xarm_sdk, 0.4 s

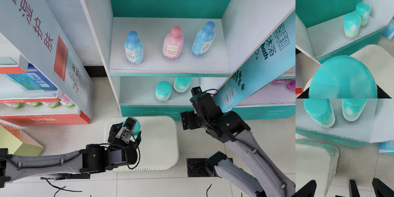R 198 -222 181, 40 7 -91, 21 -98 1, 92. L 149 32 152, 71 -38 -59, -49 -87 -3, 74. Camera -11 -11 955, 34 -3 -94, -1 -100 3
right.set_servo_cartesian([198.5, -222.0, 180.6, 179.3, -23.9, 12.2])
right.set_gripper_position(850)
left.set_servo_cartesian([148.8, 32.4, 151.6, -177.3, -53.8, -31.5])
left.set_gripper_position(686)

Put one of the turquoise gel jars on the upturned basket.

right.set_servo_cartesian([241.8, -180.5, 160.6, 179.2, -33.5, 6.2])
left.set_servo_cartesian([89.3, 32.5, 143.8, -180.2, -53.2, -40.9])
left.set_gripper_position(536)
